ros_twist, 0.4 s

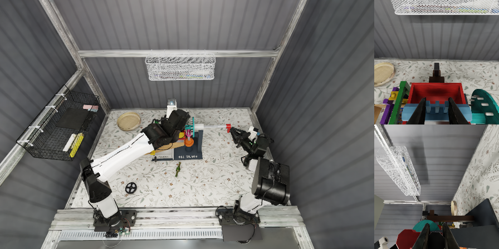R 395 -313 200, 86 52 0, 0 0 -100, 16. L 385 8 333, 91 2 -41, 2 -100 -1, 26. Camera -119 -55 894, 63 0 -78, -1 -100 -1

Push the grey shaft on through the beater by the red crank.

right_twist: {linear: {x: 0.000, y: 0.000, z: 0.000}, angular: {x: 0.00, y: 0.00, z: 0.00}}
right_gripper: {position: 0.001}
left_twist: {linear: {x: -0.006, y: 0.005, z: -0.017}, angular: {x: -0.03, y: -0.09, z: 0.00}}
left_gripper: {position: 0.000}
